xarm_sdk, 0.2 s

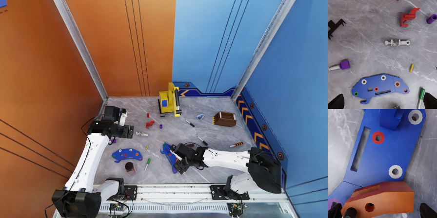R 161 -50 31, 25 25 -94, 75 -66 2, 91. L 267 278 217, 46 -7 -88, -14 -99 0, 95. Camera -128 55 874, 65 0 -76, 0 -100 0
right.set_servo_cartesian([160.8, -49.8, 30.7, 178.8, -20.5, 49.0])
right.set_gripper_position(813)
left.set_servo_cartesian([266.8, 278.0, 216.6, 179.7, -28.0, -7.8])
left.set_gripper_position(848)

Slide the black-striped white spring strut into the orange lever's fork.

right.set_servo_cartesian([154.4, -55.4, 60.0, 179.3, -21.1, 48.8])
right.set_gripper_position(819)
left.set_servo_cartesian([266.8, 278.0, 216.6, 179.7, -28.1, -7.8])
left.set_gripper_position(849)
